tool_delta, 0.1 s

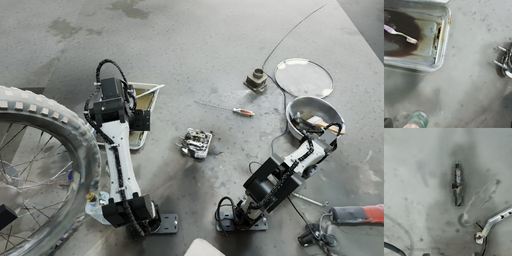R 415 858 368, 14 98 11, 53 2 -85, 33. L -210 653 460, -1 88 48, 100 0 0, 94. Camera 968, 0 83 56, 100 1 0

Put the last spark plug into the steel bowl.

R505507518498503501501 L500500500
